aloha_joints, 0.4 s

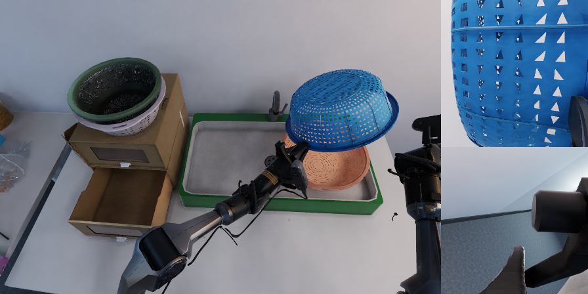R joints -11 89 -94 -53 57 14, 397 -491 379, 47 -80 -37, -39 -57 72, 67. L joints -49 122 -96 -6 -29 74, 460 -156 285, 73 -67 12, -19 -37 -91, 4. Camera -6 -2 889, 60 11 -79, 9 -99 -6
[-0.863, 2.127, -1.682, -0.102, -0.510, 1.290, 0.04, -0.193, 1.550, -1.638, -0.928, 1.001, 0.249, 0.67]

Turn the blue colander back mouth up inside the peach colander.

[-0.872, 2.119, -1.698, -0.124, -0.476, 0.810, 0.00, -0.193, 1.550, -1.638, -0.928, 1.001, 0.249, 0.66]
